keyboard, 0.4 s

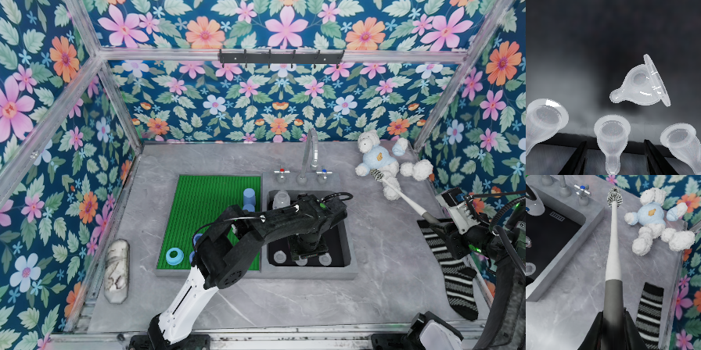R 437 612 349, -21 67 71, 88 -20 44, 19. L 133 816 358, 1 100 1, 98 -1 19, 51. Camera 856, 1 77 63, 100 -1 0

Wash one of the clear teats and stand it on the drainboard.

R> x19
